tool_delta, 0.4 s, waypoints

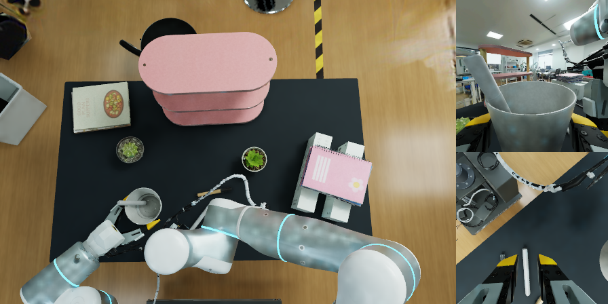R -154 1108 -85, -12 99 -8, -75 -4 66, 31. L -267 1039 13, 72 19 67, 68 0 -73, 110. Camera 1207, 0 98 18, 100 0 0

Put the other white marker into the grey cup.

R461493555505484493501 L500500500500500500459
